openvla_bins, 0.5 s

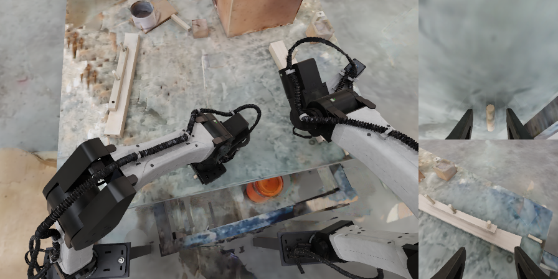R 289 -100 621, 57 -29 77, 68 69 -24, 56. L -19 89 709, -10 40 91, 56 78 -28, 38. Camera 708, 4 -36 -93

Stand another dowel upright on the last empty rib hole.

128 128 128 128 128 128 153 128 127 128 127 128 129 13
